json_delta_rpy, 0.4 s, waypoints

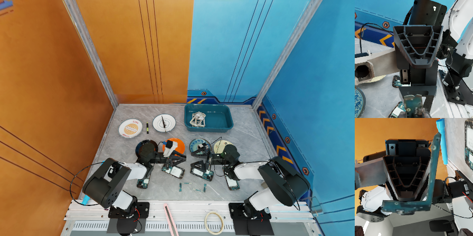R 197 -17 171, -3 100 -2, -29 -3 -96, 79. L 204 30 173, 0 -100 -2, -96 -1 28, 14. Camera -125 64 874, 65 0 -76, 1 -100 0

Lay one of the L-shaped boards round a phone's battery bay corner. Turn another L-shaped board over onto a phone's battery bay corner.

{"right": {"position": {"x": 7.4, "y": 27.1, "z": 1.7}, "rotation": {"roll": 0.6, "pitch": 0.2, "yaw": -1.9}}, "left": {"position": {"x": 0.1, "y": -0.2, "z": -0.1}, "rotation": {"roll": 0.0, "pitch": 0.0, "yaw": 0.1}, "grip": 0.08}}
